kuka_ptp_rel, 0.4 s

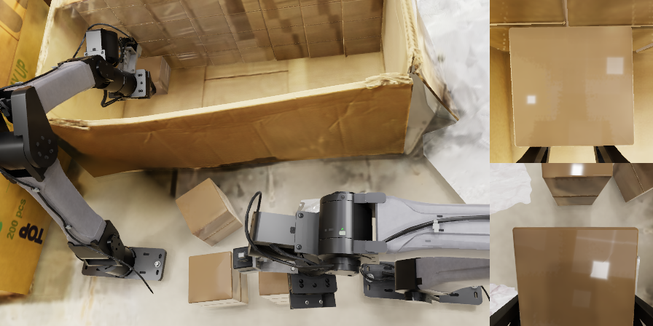R joints 89 56 54 -68 -2 -8, -9 -107 166, -4 33 -94, 99 14 0, 92. L joints 4 111 73 -27 2 2, 443 337 47, 41 1 -91, 1 -100 0, 43. Camera -115 -204 853, 38 27 -88, 10 -96 -25

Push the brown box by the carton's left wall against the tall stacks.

R: PTP_REL {A1 0.00, A2 -0.03, A3 -0.12, A4 0.15, A5 0.01, A6 0.00}
R: GRIP(63.8)
L: PTP_REL {A1 -0.96, A2 -8.48, A3 3.33, A4 -15.06, A5 -0.33, A6 -0.69}
L: GRIP(42.2)
